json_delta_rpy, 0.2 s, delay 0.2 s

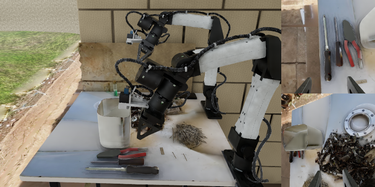R 377 -212 270, 51 38 -77, 1 -90 -43, 31. L 345 258 163, 49 0 -87, -3 -100 -1, 55. Camera 316 879 546, 4 -92 -38, -100 -5 0

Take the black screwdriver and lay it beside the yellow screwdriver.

{"right": {"grip": 0.34}, "left": {"position": {"x": -0.3, "y": -0.1, "z": 0.2}}}
